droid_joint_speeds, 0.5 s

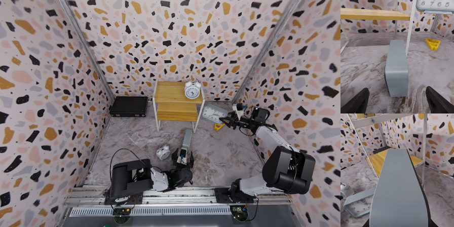R joints -20 90 62 -17 -73 -33, 385 -277 231, 53 82 -22, 81 -56 -15, 42. L joints -79 107 35 49 -59 -24, 215 -38 95, 94 -30 -19, -29 -95 8, 84. Camera -57 66 791, 64 -2 -77, -1 -100 2

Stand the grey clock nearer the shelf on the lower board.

[0.34, 0.45, 0.54, -0.10, -0.03, -0.07, 0.72, 0.25, 0.41, 0.20, 0.36, 0.27, 0.17, 0.10]
